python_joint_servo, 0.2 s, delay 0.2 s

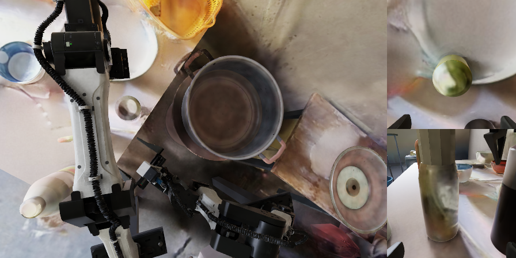R joints 62 134 45 88 20 1, 286 181 72, 75 66 -2, 66 -75 -1, 93. L joints -3 141 139 -77 1 1, 520 203 111, 20 -2 -98, -7 -100 1, 81. Camera 331 145 714, -1 -24 -97, -18 -96 24
right.servo_j([1.082, 2.338, 0.778, 1.534, 0.355, 0.019])
right.gripper.move(0.093)
left.servo_j([-0.048, 2.465, 2.432, -1.339, 0.012, 0.016])
left.gripper.move(0.081)

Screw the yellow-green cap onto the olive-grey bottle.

right.servo_j([1.091, 2.316, 0.796, 1.426, 0.305, 0.021])
right.gripper.move(0.094)
left.servo_j([-0.041, 2.444, 2.421, -1.322, 0.013, 0.004])
left.gripper.move(0.082)
